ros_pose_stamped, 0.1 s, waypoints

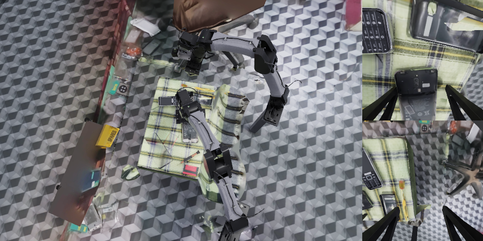R 458 -292 102, 18 3 -98, 17 -99 0, 86. L 367 -74 18, 1 -22 -98, -91 -41 8, 92. Camera 249 327 1296, 12 -27 -95, -92 -40 0
right_pose: {position: {x: 0.4578, y: -0.2923, z: 0.1024}, orientation: {x: -0.992, y: -0.083, z: -0.093, w: 0.009}}
right_gripper: {position: 0.0860}
left_pose: {position: {x: 0.3673, y: -0.0739, z: 0.0179}, orientation: {x: 0.836, y: -0.538, z: 0.063, w: 0.089}}
left_gripper: {position: 0.0918}

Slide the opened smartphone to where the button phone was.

right_pose: {position: {x: 0.4583, y: -0.2927, z: 0.1024}, orientation: {x: -0.992, y: -0.082, z: -0.100, w: 0.005}}
right_gripper: {position: 0.0862}
left_pose: {position: {x: 0.3223, y: -0.0822, z: 0.0167}, orientation: {x: 0.760, y: -0.640, z: 0.015, w: 0.113}}
left_gripper: {position: 0.0920}
